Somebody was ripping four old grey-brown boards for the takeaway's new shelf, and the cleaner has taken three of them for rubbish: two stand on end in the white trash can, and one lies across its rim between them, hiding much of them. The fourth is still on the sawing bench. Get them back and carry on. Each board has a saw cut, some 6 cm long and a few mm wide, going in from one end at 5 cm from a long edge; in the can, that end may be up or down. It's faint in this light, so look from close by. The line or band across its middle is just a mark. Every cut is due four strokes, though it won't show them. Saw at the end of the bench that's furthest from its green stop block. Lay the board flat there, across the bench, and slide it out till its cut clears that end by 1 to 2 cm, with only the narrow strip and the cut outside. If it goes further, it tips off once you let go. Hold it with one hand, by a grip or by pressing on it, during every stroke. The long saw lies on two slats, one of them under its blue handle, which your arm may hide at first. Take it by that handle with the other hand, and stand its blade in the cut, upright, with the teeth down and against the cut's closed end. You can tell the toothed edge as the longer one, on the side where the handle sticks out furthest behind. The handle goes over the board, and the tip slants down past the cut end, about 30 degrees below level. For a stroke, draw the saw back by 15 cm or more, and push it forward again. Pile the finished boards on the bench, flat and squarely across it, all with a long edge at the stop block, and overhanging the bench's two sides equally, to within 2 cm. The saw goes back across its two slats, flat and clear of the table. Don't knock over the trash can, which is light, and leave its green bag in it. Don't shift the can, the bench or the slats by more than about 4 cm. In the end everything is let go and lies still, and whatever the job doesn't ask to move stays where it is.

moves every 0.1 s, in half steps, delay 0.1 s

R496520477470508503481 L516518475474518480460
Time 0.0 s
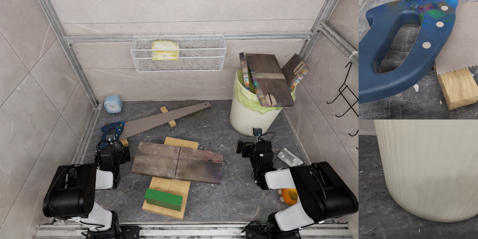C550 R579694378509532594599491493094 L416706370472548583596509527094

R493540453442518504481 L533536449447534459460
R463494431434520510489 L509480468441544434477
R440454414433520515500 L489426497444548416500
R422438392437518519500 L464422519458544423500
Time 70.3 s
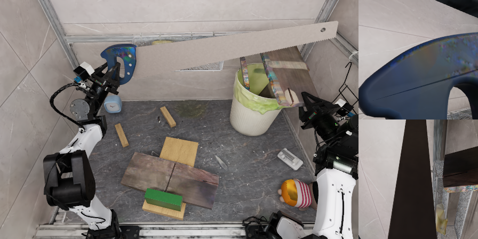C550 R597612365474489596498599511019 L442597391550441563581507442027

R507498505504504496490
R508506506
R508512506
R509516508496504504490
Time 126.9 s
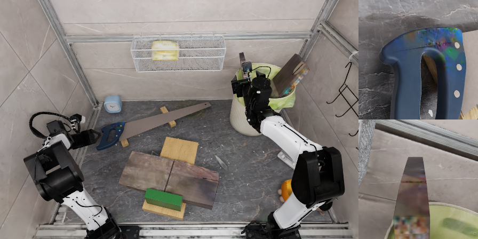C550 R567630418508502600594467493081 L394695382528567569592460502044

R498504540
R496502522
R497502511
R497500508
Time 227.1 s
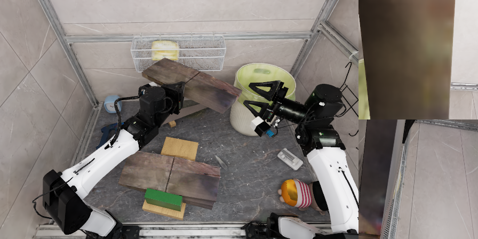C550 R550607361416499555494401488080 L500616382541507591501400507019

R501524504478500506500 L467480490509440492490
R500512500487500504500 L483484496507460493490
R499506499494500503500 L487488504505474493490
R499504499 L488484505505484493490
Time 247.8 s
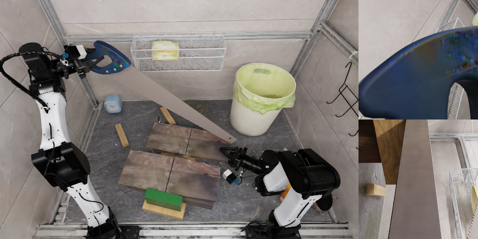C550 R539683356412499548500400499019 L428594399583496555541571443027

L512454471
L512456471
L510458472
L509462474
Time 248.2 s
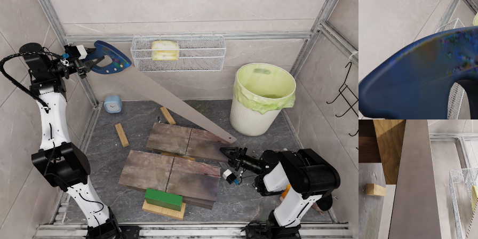C550 R539683356412499548500400499019 L429593399583496556542571443027

L505474482
L502492496
L495506510
L492512515
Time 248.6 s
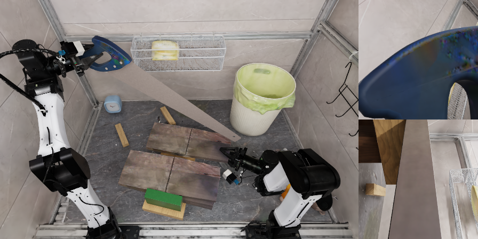C550 R539683356412499548500400499019 L430587394583495556542572445027

L494512514
L495510512
L495510510
L495510510
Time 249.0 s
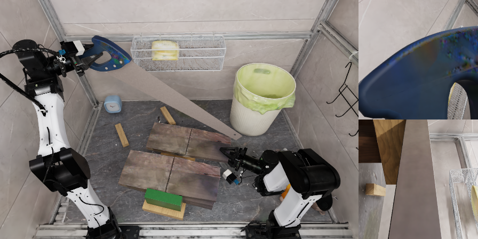C550 R539683356412499548500400499019 L430588395582494557544571445027

L497508508
L498506507
hold
L502496496
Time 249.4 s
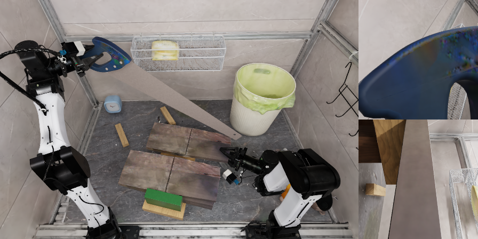C550 R539683356412499548500400499019 L429590396582495557544570444027

L503494495
L503494495
L503494495
L503494495
L503494495
L503494495
L511502498507500505490
L520510501511500509490
L531516502514502509490
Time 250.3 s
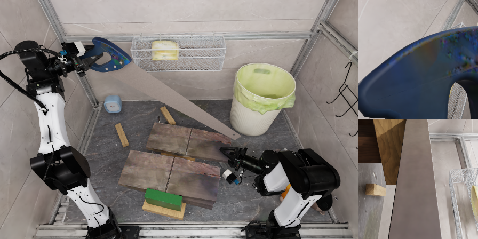C550 R539683356412499548500400499019 L430590396582495557543572445027

L538522501512502508490
L540524494510502505490
L542516481511502506490
L546510467514500506490
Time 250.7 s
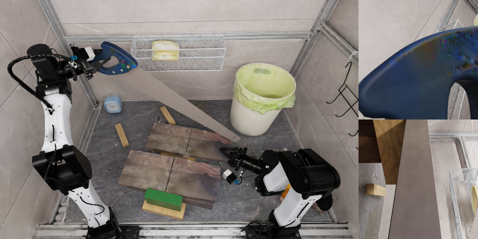C550 R539683356412499548500400499019 L434595399583495556542572445027

L549508456515500508490
L551510452515502508490
L552512453514502506490
L549518456514502506490
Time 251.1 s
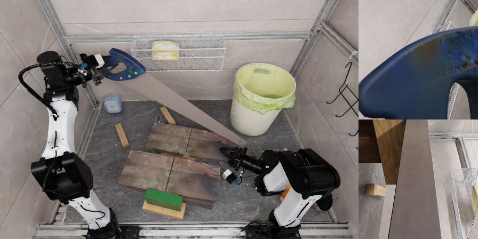C550 R539683356412499548500400499019 L441599394582496557542573445027

L549522459512502505490
L549522459512504505490
L548520457512504505490
L548518460514504506490
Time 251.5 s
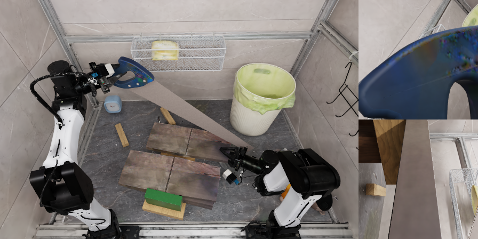C550 R539683356412499548500400499019 L448604390582496558542572445027

L549516462512502505490
L551514476511502503490
L552514486510504502490
L551514497510504502490
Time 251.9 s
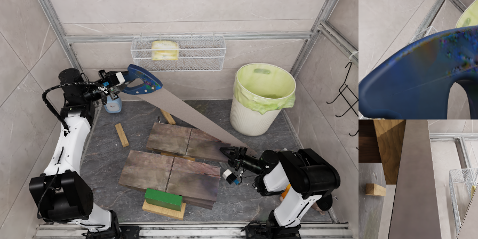C550 R539683356412499548500400499019 L455609387581497558541574446027

L548516500510502502490
L548516503511502501490
L547516504511502501490
L541516498511504501490
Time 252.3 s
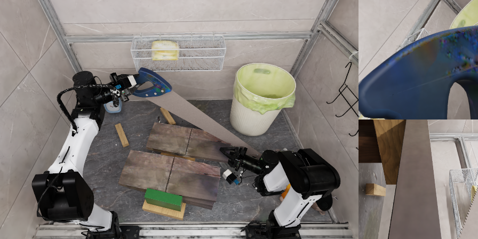C550 R539683356412499548500400499019 L463613388582497557541573445027

L536516492514504501490
L528518483511504501490
L524516473511504501490
L517498471514504501490
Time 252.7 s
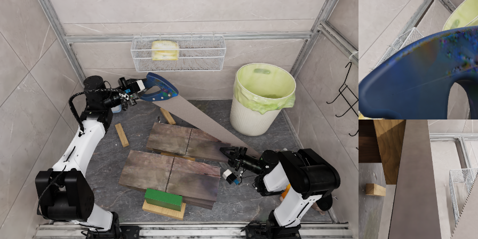C550 R539683356412499548500400499019 L469619388582499557540572443027

L512478471517506501490
L509466471520506501490
L510466472518508500490
L510466472518508500490
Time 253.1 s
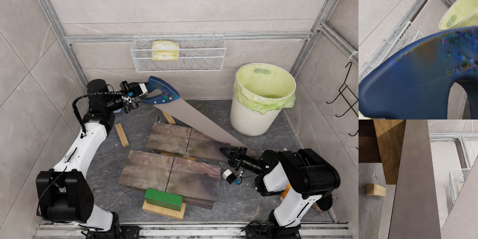C550 R539683356412499548500400499019 L469622388581500558541571443027

L509468474518508500490
L508472476516508499490
L507478483513506499490
L505488490508504500490
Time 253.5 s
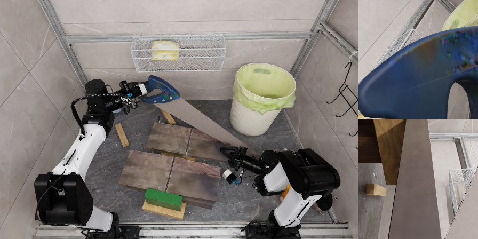C550 R539683356412499548500400499019 L470618386582497557540574446027

L503500497
L501504501
L500506503
L500506503
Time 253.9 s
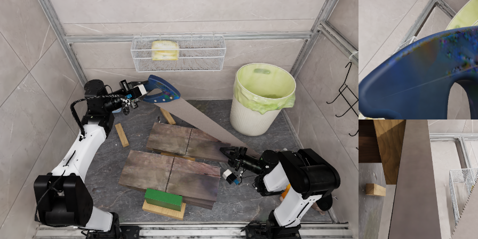C550 R539683356412499548500400499019 L470617385583495555539576448027

L500504503
L500504503
L500504503
L499504501
hold
L499504501
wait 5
L500508503501500499490
L500514503504500499490
L500528503
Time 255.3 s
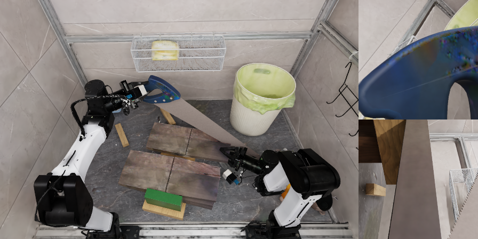C550 R539683356412499548500400499019 L470618385583495555539576448027

L501536504
L501534504
L500536506503500500490
L503532506500502503490
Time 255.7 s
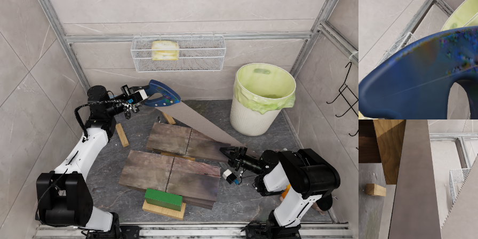C550 R539683356412499548500400499019 L470623385583494555540575447027

L505530503498504504490
L484516503496508504490
L464506505493510504490
L427480511491512505490
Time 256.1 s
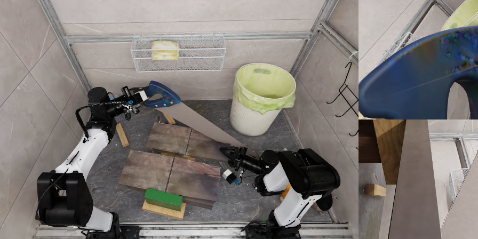C550 R539683356412499548500400499019 L470623385583494555541575447027

L393454518491514505490
L374432521493514504490
L373430523493512501490
L375432526492510500490
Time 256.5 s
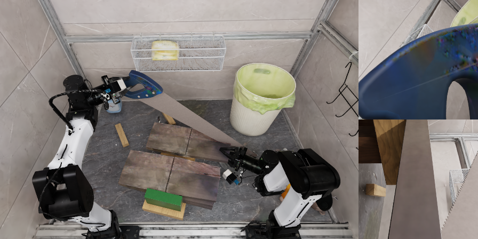C550 R539683356412499548500400499019 L452613388584495555539576448027

L372436531489508499490
L389450532489504499490
L408464529492500500490
L445490522494498500490
